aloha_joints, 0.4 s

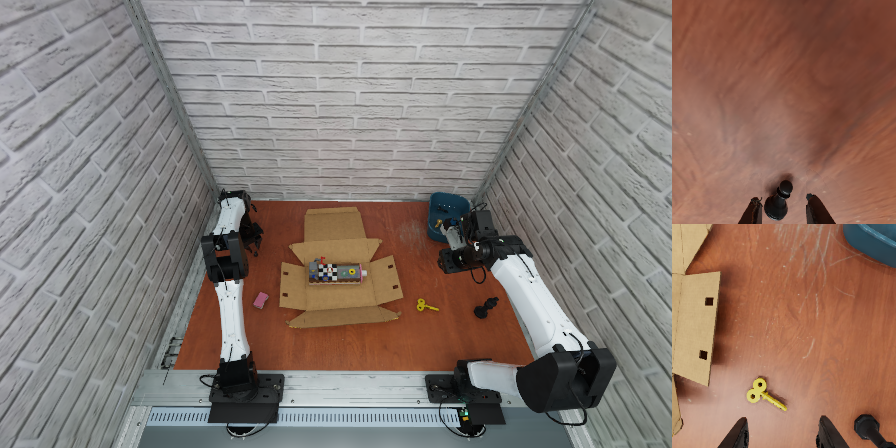R joints 5 74 71 -62 -2 -6, 298 -273 207, 41 8 -91, 19 -98 0, 41. L joints 10 148 135 -84 2 -29, 465 373 27, -12 -5 -99, 62 -78 -4, 24. Camera -124 64 901, 63 -1 -78, 0 -100 1
[0.172, 2.582, 2.358, -1.460, 0.028, -0.507, 0.25, 0.079, 1.286, 1.238, -1.076, -0.040, -0.104, 0.44]

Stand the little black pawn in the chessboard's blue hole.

[0.150, 2.494, 2.286, -1.426, 0.002, -0.138, 0.26, 0.079, 1.286, 1.238, -1.076, -0.040, -0.104, 0.44]
